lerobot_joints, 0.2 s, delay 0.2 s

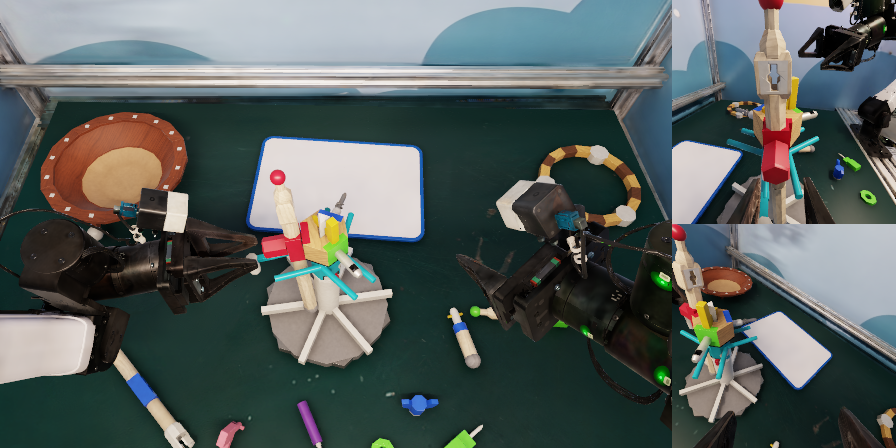R joints 26 44 46 -24 -8 -18, 259 -156 281, 77 52 -37, 62 -75 25, 69. L joints -6 95 28 79 75 -16, 290 110 201, 14 -99 5, -99 -13 9, 33. Camera 4 10 703, 54 -1 -84, -1 -100 1
{"right_j1.pos": 25.6, "right_j2.pos": 43.8, "right_j3.pos": 46.0, "right_j4.pos": -23.8, "right_j5.pos": -7.9, "right_j6.pos": -18.5, "right_grip.pos": 71, "left_j1.pos": -6.5, "left_j2.pos": 95.3, "left_j3.pos": 28.2, "left_j4.pos": 78.5, "left_j5.pos": 75.0, "left_j6.pos": -15.9, "left_grip.pos": 34}

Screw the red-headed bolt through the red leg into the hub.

{"right_j1.pos": 25.6, "right_j2.pos": 43.8, "right_j3.pos": 46.0, "right_j4.pos": -23.8, "right_j5.pos": -7.9, "right_j6.pos": -18.5, "right_grip.pos": 72, "left_j1.pos": -6.4, "left_j2.pos": 96.1, "left_j3.pos": 28.6, "left_j4.pos": 78.7, "left_j5.pos": 75.1, "left_j6.pos": -15.9, "left_grip.pos": 33}
